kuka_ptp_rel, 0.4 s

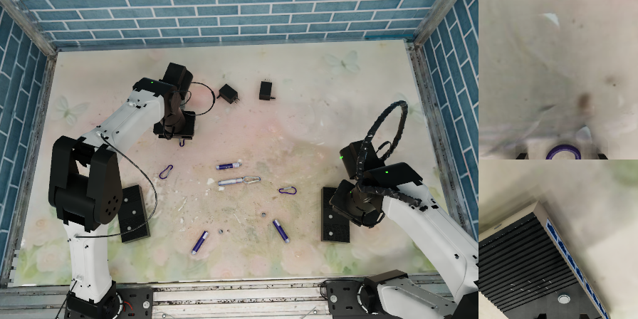R joints 12 76 44 -57 0 48, 195 -261 55, 0 1 -100, -58 -82 0, 20. L joints -20 131 102 -56 -2 -15, 434 151 14, 10 0 -99, -9 -100 -1, 41. Camera 52 -13 828, 35 0 -94, -3 -100 -2

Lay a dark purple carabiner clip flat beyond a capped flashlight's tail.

R: GRIP(21.0)
L: PTP_REL {A1 -0.41, A2 -0.87, A3 2.49, A4 -3.23, A5 0.19, A6 0.56}
L: GRIP(0.0)
